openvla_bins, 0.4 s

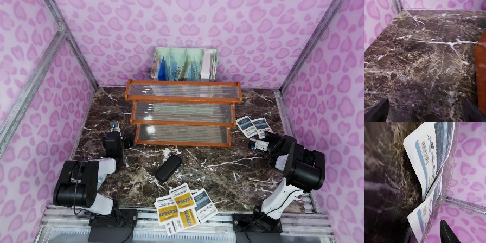R 437 76 1061, -2 -49 87, -2 -87 -49, 37. L -322 71 1030, -22 -42 88, 97 -14 18, 90. Camera 973, -1 -53 -85

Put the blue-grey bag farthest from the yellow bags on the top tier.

128 128 128 128 128 128 103 128 128 128 128 128 128 255
